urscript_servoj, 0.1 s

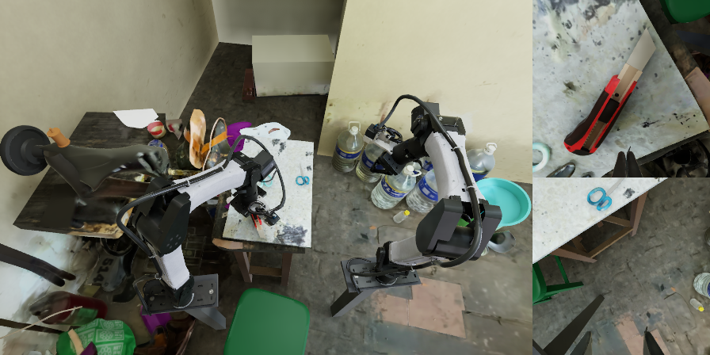R joints -17 78 76 -75 -24 -57, 270 -316 219, 31 34 -89, 70 -72 -3, 34. L joints -46 102 75 -64 0 92, 227 83 93, 1 1 -100, -68 73 0, 0. Camera -200 50 905, 56 -3 -83, -10 -99 -3
servoj([-0.2884, 1.3579, 1.3201, -1.3125, -0.4165, -0.9952]) # right
rq_move(161) # right
servoj([-0.7978, 1.7756, 1.3155, -1.1180, -0.0074, 1.6005]) # left
rq_move(255) # left

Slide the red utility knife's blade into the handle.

servoj([-0.2892, 1.3459, 1.3275, -1.3130, -0.4444, -1.0109]) # right
rq_move(158) # right
servoj([-0.8278, 1.8516, 1.3624, -1.1071, -0.0238, 1.7368]) # left
